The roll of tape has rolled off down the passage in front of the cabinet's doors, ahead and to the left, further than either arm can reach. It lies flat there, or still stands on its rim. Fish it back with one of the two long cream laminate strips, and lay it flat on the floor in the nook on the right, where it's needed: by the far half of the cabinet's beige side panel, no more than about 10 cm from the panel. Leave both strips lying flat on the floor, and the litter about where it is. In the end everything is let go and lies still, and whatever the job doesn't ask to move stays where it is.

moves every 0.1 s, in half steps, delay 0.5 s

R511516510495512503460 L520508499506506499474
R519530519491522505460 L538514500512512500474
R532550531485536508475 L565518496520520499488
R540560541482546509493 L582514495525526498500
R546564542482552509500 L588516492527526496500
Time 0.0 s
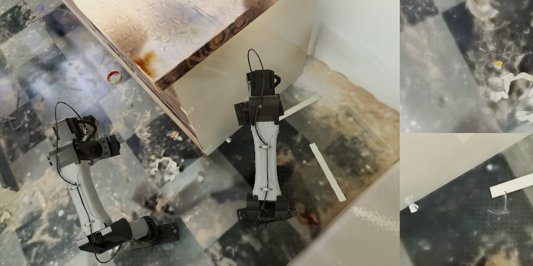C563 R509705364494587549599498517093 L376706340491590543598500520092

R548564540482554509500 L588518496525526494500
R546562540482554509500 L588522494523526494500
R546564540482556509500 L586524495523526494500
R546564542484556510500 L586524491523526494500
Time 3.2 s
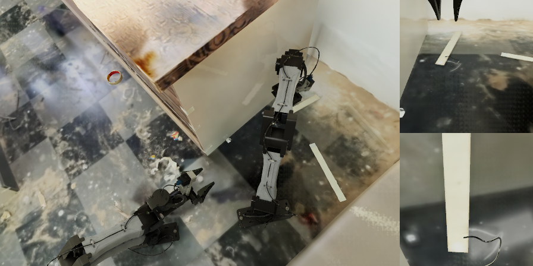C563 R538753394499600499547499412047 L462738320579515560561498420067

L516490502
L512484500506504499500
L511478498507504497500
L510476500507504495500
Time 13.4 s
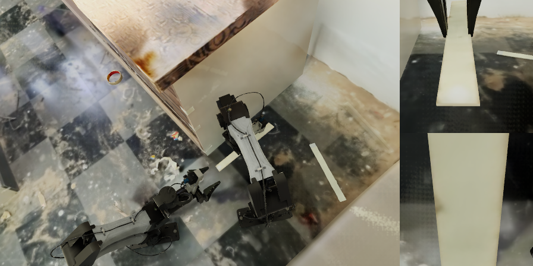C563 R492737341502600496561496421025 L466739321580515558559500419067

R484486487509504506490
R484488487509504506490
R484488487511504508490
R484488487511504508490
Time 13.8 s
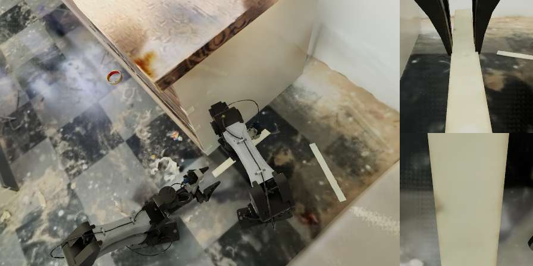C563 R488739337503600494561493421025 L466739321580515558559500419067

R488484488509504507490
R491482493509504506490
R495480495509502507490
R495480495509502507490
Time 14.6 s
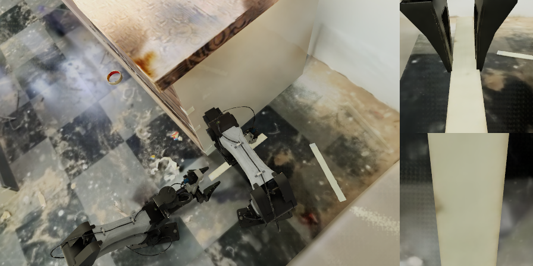C563 R485741334503600494560494420025 L466739321580515558559500419067

R496480497509502507490
R494484497507500505490
R494488499
R494492499
R496494501
R496494501
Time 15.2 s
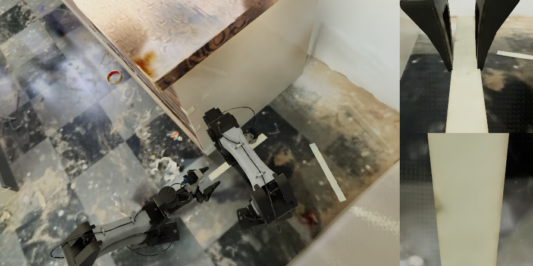C563 R485740334502600497559496420025 L466739321580515558559500419067

R496494501
R496494501
R496494501
R496494501
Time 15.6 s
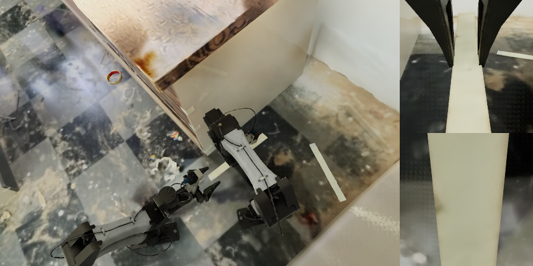C563 R485739334501600498559497420025 L466739321580515558559500419067

R496494501
R496494501
R498494502
R498496500
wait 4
L500500500500500500460
L500500500500500500460
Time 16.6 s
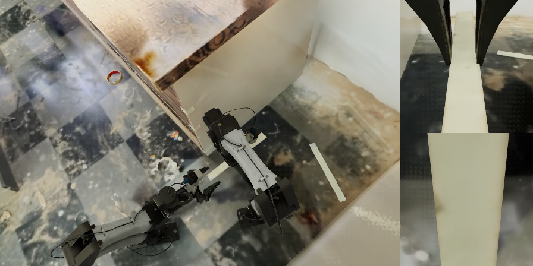C563 R484739334501600499560498420025 L466739321580515558559500419067

L500500500500500500460
L500500500500500500472
L500500500500500500476
L498500500500500500476
L498500500500500500476
hold
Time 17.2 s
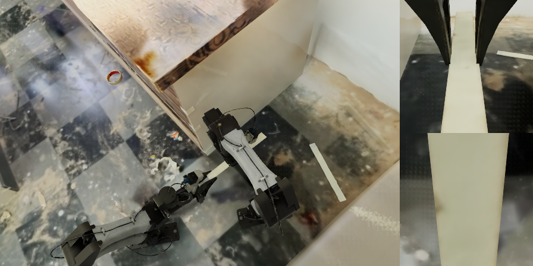C563 R484739334501600499560499420025 L466739321580515558559500419026

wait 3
R500500500500500500540
R500500500500500500540
R500500500500500500540
R500500500500500500530 L500504502
R500500500500500500523 L500504502
R500500500500500500509 L500504502
L500504502
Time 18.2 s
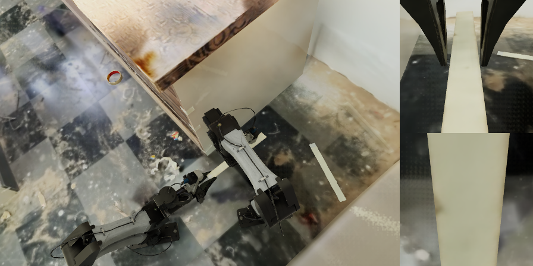C563 R484739334500600499560499420048 L466739321580515558559500419025

L500504502
L500504502
L500504502
L500504502
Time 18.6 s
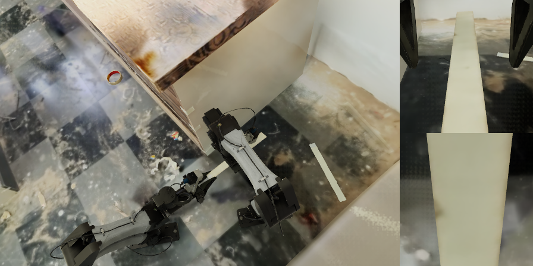C563 R484738334500600499560499420091 L466739321580514558559500419025

L485494494493498509490
L468484483487498518490
L453446476487496516490
L451418476488494514490
L447420477485492516490
L445426477483492518490
L443436479480490521490
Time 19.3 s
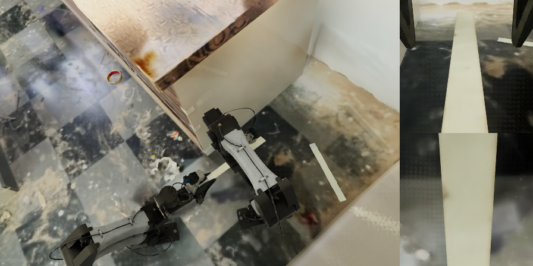C563 R484738334500600499560499420091 L463744319577529556559500419025

L443436479480490521490
L444438481480490521490
L444446481478488523490
L444452483476486525490
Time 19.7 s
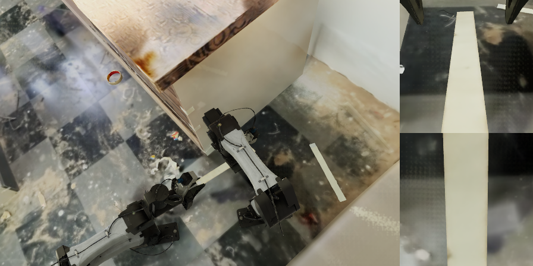C563 R484738334500600499560499420091 L455735314572544553559500419025

L441452487476482525490
L442456493474478522490
L444460497474474522490
L445466501475470520490
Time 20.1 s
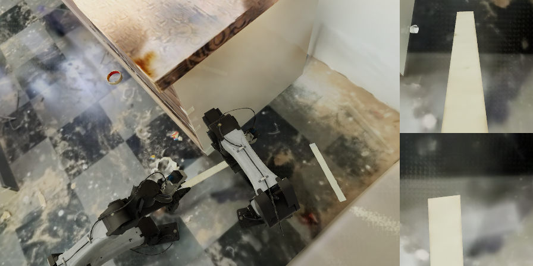C563 R484738334500600499560499420091 L444727309560564548563500422025

L446470508477468519490
L442476519482462513490
L439482529488458510490
L439490539497456504490
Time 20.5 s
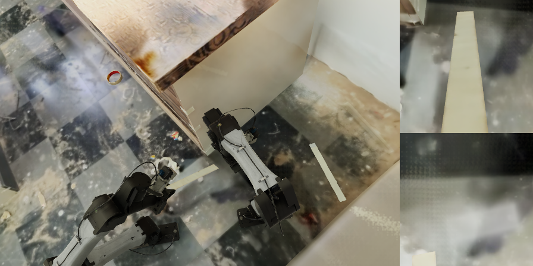C563 R484738334500600499560499420091 L431719305539583540572500431025

L440494545504458501490
L443498552508460499490
L449500557513462496490
L452508559511466496490
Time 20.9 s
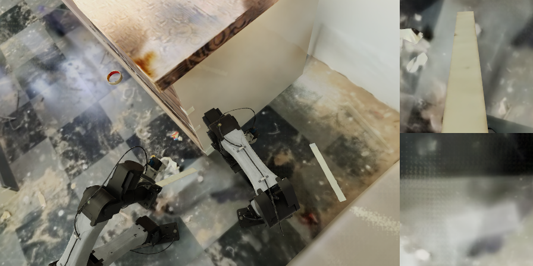C563 R484738334500600499560499420091 L422715307523590536584500446025

L452518557509468497490
L456526558504474499490
L456528560502478498490
L458530562502482498490
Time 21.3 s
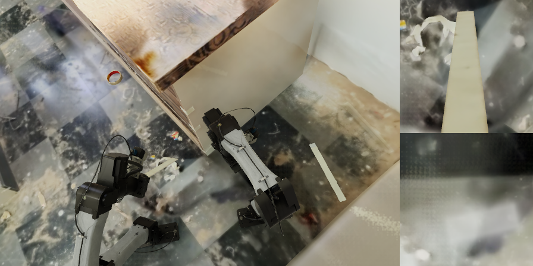C563 R484738334500600499560499420091 L411713315512589544596501472025

L462532563502488498490
L466532561500492498490
L466532561500496500490
L466532563500496500490
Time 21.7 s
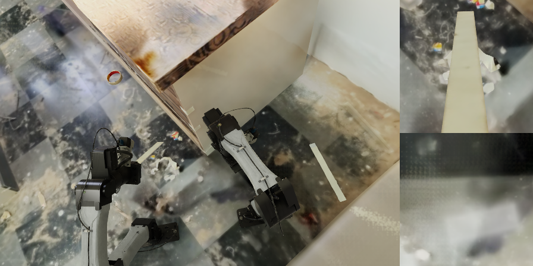C563 R484738334500600499560499420091 L403713326503584554600501492025

L466530561502498500490
L466532561502498498490
L468532562502498498490
L468534562500496498490
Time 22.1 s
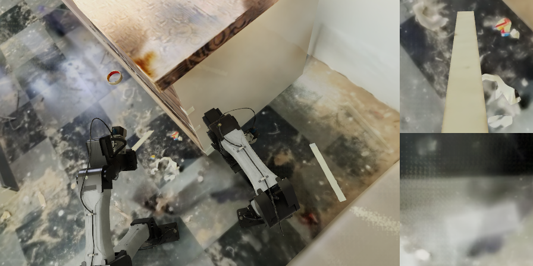C563 R484738334500600499560499420092 L396715338498582558600501501025

L468532562500496500490
L464528563502496500490
L463520567506494501490
L461512569508494501490
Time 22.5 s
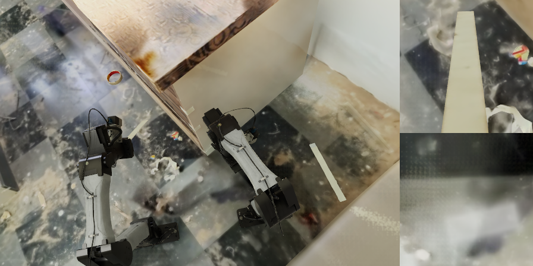C563 R484738334500600499560499420092 L389717350495579561600502505025

L461506571510494500490
L459502570510494500490
L461502571510494500490
L462504573510494500490
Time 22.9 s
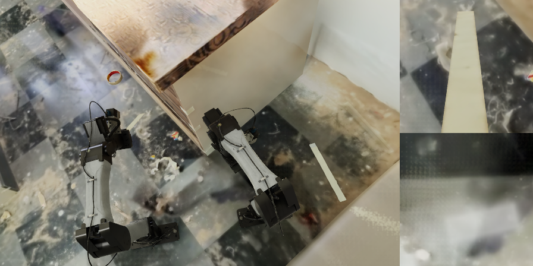C563 R484738334500600499560499420092 L383722361493578562600502508025

L462504573510492500490
L460504573510492500490
L458506572510490500490
L454506572510490500490
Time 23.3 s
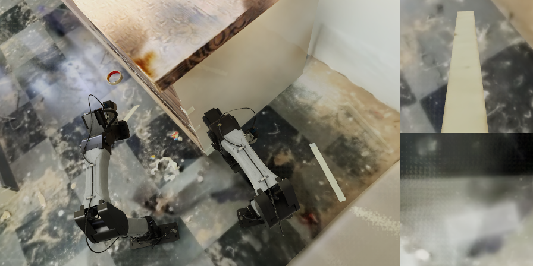C563 R484738334500600499560499420092 L377725373491575565599502512025

L454506572508488499490
L452506571508488499490
L452506571510488500490
L452506571510488500490
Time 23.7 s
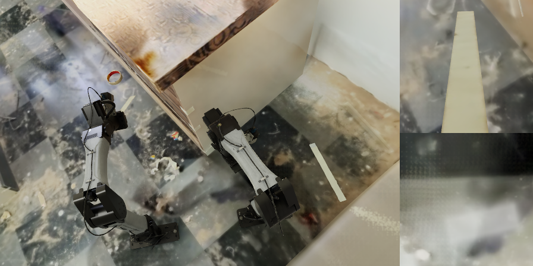C563 R484738334500600499560499420092 L372726385489572568599503514025

L450508571510488502490
L450508571510488502490
L450508571510488502490
L448510571510486502490
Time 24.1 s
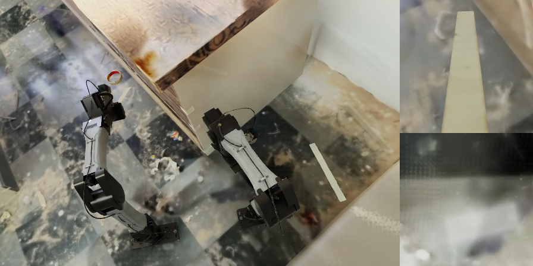C563 R484738334500600499560499420092 L366728397487569571599502517025

L448510571510486502490
L448512571510486500490
L446512571510486500490
L447512567508486499490
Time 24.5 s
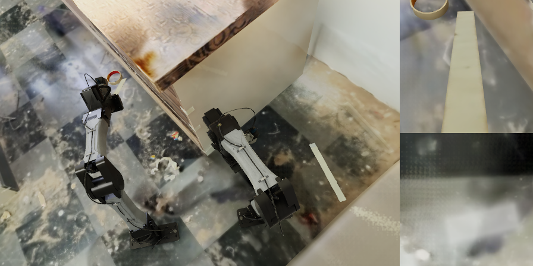C563 R484738334500600499560499420092 L360730410484565574598501520025

L452512559508488499490
L461512542504490499490
L470526526504490499490
L473532516504490501490
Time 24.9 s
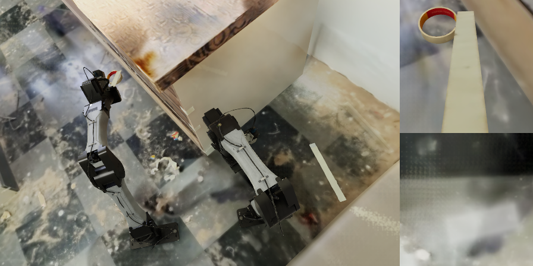C563 R484738334500600499560499420092 L353732423480561577597501525025

L476538510504490501490
L479548503498492498490
L485560494492494497490
L488562488490494496490
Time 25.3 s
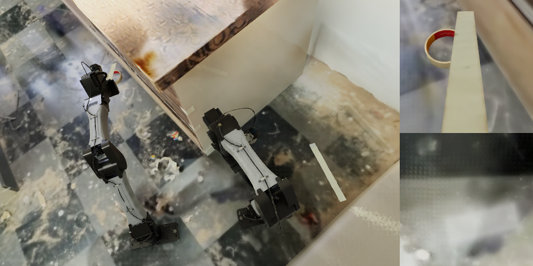C563 R484738334500600499560499420092 L349733432477558578596500528025

L491558482492494497490
L491548480494494497490
L493534479496494497490
L493506483
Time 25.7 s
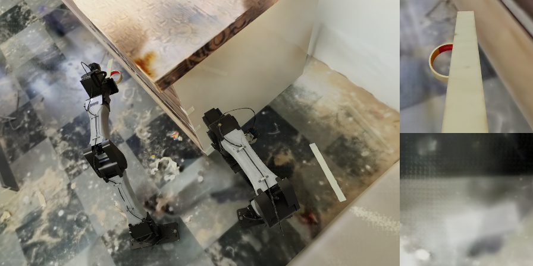C563 R484738334500600499560499420092 L347732434475553581596500530025

L492488485
L490478486504494501490
L490474488504496501490
L492472489504496501490
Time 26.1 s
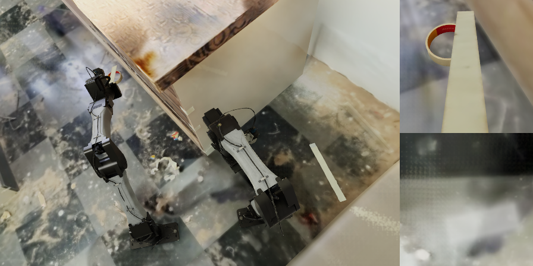C563 R484738334500600499560499420092 L347741433475557578595500530025

L492472489506496501490
L492472489506496501490
L492472489504496501490
L492472489504496501490
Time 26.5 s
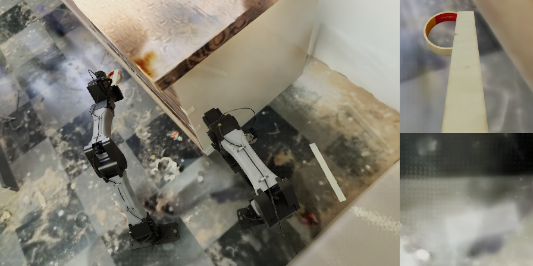C563 R484738334500600499560499420092 L347745432475558577595500530025

L492472489504496501490
L492472489504496501490
L492472489504496501490
L492472489504496501490
L492472489504496501490
L492476489
L493488493
L497502495
L500510498
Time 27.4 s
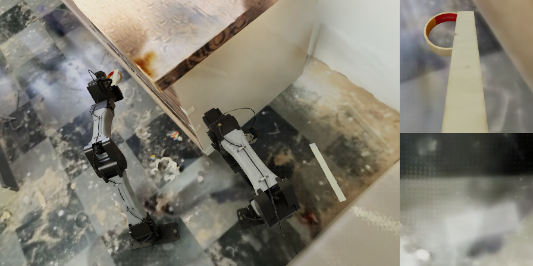C563 R484738334500600499560499420092 L347744432475558578595500530025

L500510500
L500506500
L500506500
L500506500
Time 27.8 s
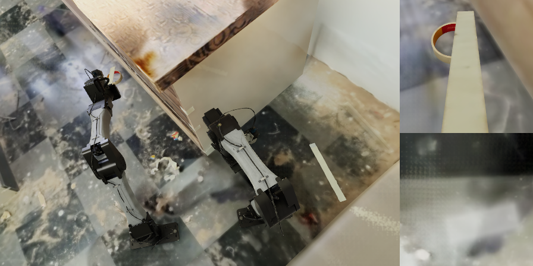C563 R484738334500600499560499420092 L346740431474556579595500532025

L500506500
L500506500
L500506500
L502506500
L494522501494498497490
L488540502488498496490
L481554505483496493490
L473562514483496493490
L482558497481496493490
L493550479481498493490
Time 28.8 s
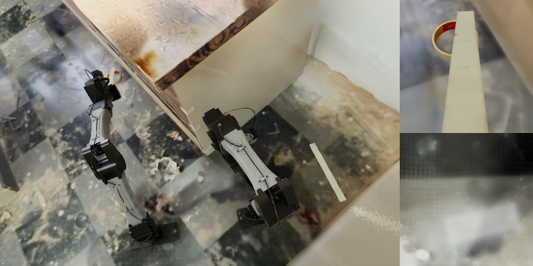C563 R484738334500600499560499420092 L346741430474557578595500532025

L502526462485498496490
L510514449485498496490
L517514428485498494490
L518516422485498494490
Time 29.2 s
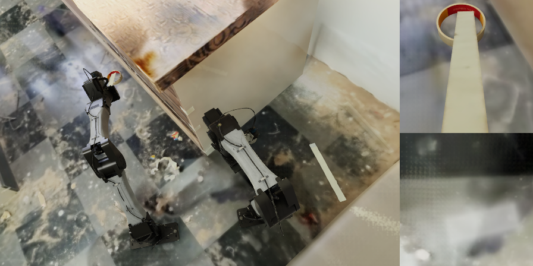C563 R484738334500600499560499420092 L344746429475566571594500534025

L519520418486498496490
L521522420486498496490
L521522420486498496490
L521522420486498496490
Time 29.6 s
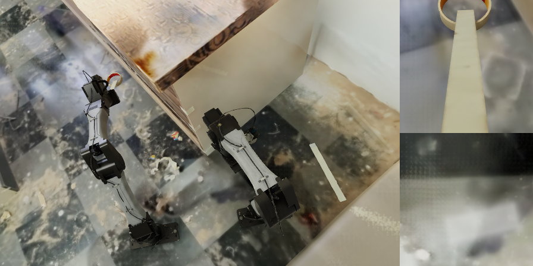C563 R484738334500600499560499420092 L345746423475569568594500535025

L521522420487498494490
L521522418487498494490
L521522418487498494490
L523522419487498494490
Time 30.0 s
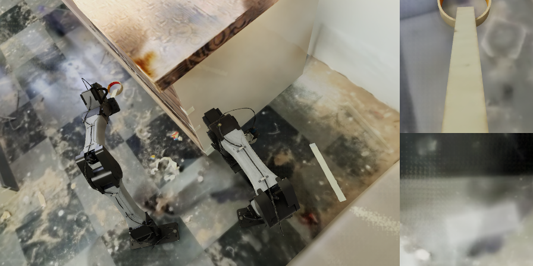C563 R484738334500600499560499420092 L348745410476573564593500536025

R497500493500488500500 L523522419485498494490
R492498487500476500500 L525522419485498494490
R487498478502460500500 L525522419485498494490
R486496473502450502500 L525524417485498494490
